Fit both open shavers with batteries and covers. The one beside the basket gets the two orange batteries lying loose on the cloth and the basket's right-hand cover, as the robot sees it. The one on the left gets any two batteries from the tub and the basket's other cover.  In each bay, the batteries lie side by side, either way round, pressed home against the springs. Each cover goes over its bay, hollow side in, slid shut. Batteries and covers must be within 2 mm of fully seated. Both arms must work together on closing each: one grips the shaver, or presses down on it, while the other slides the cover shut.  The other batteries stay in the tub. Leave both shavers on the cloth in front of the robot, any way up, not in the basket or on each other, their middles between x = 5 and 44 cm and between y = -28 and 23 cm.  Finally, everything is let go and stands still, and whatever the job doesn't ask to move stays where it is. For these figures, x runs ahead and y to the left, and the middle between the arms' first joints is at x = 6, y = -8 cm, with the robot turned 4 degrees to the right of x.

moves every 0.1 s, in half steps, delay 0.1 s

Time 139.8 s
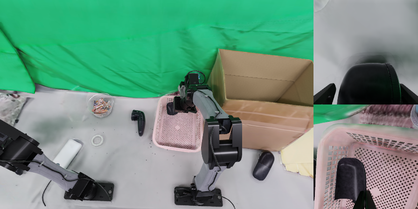C557 R532698375474592529596525507004 L348713320495599511580498560092

R498466506 L503512502
R498470506 L502506501
R498480503
R498494499
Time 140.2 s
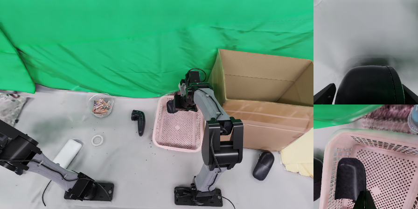C557 R532694376474591531596525507004 L348715320496599510579497561092

R500504497
R498504499
hold
hold
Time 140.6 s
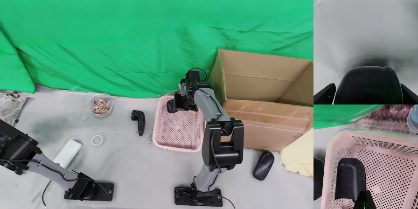C557 R532693375474591531596526507004 L348715321496599510579497561092

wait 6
R495498497510488503497 L498500499498502499460
R491494491521476505497 L500500500498502499460
R486492488531466508497 L500500500500502500460
R479486488536458511498 L499500502500502500460
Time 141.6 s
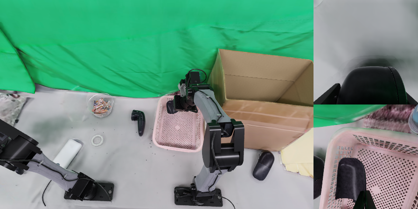C557 R532693374472590533596525512003 L348715320496599510579497561076

R473480493542454513498 L499490502500502500460
R472480497545452512498 L499482502
R473482496546452511498 L499452502
R472480497548452512498 L499422502
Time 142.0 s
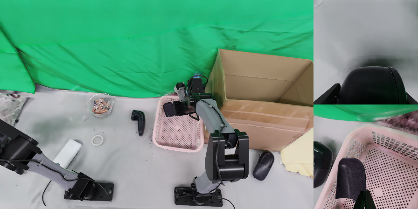C557 R528691371462583540591525534003 L348715320496599510579497561076

R479482502539464511498 L497424500
R480480503539466508498 L519418501
R479478502540464509498 L547412499
R482482497536468508498 L547412499502504501490
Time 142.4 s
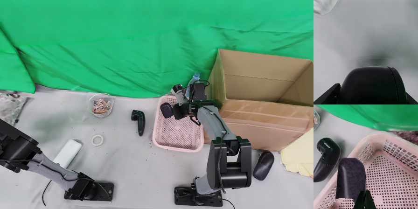C557 R525690369452576545583521552003 L348709321498600509579496561076

R483482496536470508498 L563418501502504504490
R482482497537470507498 L579436500502504504490
R480482493538468505498 L597454498500504500490
R482480494538468505498 L603460497500504500490
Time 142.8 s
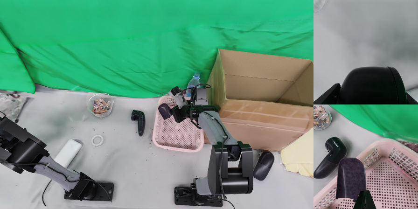C557 R523688368445569548575515564003 L357701323497599510582497557076

R482480494540468506498 L597460498
R482480494540470506498 L596462497500500503490
R486484495533474506498 L570466495
R485482494533476506498 L571468494500498503490
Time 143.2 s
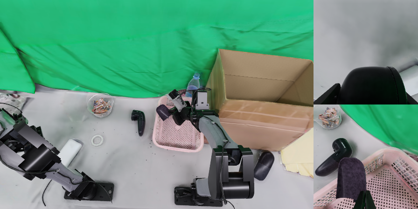C557 R520687366439562549567507574003 L372699325498600510585496553076

R485480494535474506498 L576470493500498503490
R484482488537472504498 L593470493500500503490
R487482494532478503498 L572470492
R487482494534478504498 L569474490500496503490
